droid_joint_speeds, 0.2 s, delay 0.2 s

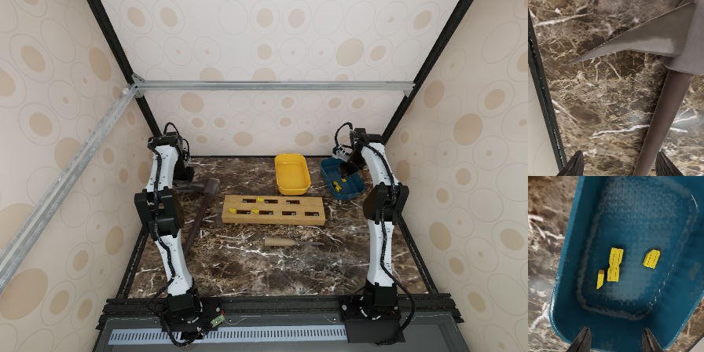R joints -2 143 146 -82 0 -35, 516 -328 121, 18 0 -98, 52 -85 10, 41. L joints 9 125 124 -82 -5 13, 436 393 157, 9 10 -99, -4 -99 -11, 55. Camera -127 72 886, 64 -2 -77, -2 -100 1

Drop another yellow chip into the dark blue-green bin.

[0.63, 0.31, 0.54, -0.13, -0.11, -0.01, 0.55, 0.00, 0.00, 0.00, 0.00, 0.00, 0.00, 0.40]
